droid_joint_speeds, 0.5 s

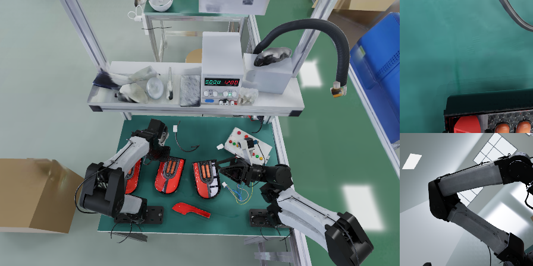R joints 36 48 9 67 -50 73, 110 -36 304, -1 95 30, 62 24 -74, 54. L joints -14 80 47 -48 6 -5, 242 201 69, 14 -14 -98, -19 -98 12, 28. Camera -147 31 971, 50 1 -86, 2 -100 1

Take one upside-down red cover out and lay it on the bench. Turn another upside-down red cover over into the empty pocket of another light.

[0.00, 0.00, 0.00, 0.00, 0.00, 0.00, 0.42, 0.00, 0.00, 0.00, 0.00, 0.00, 0.00, 0.77]
